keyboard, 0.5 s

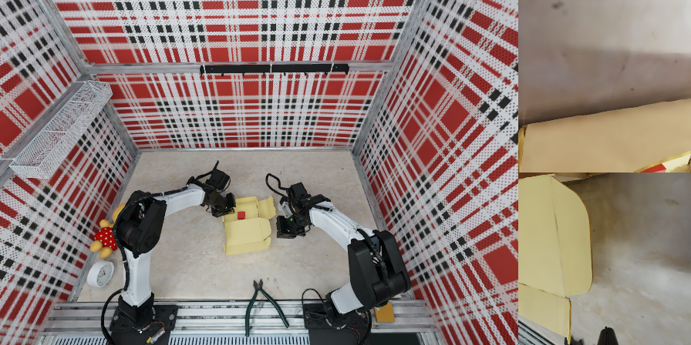R 69 796 363, -46 89 1, 88 45 11, 0. L -120 859 502, 38 91 19, 89 -41 20, 0. Camera 875, -1 77 64, 100 1 0

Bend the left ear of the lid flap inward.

R> a10 f3 s2 e2 l4
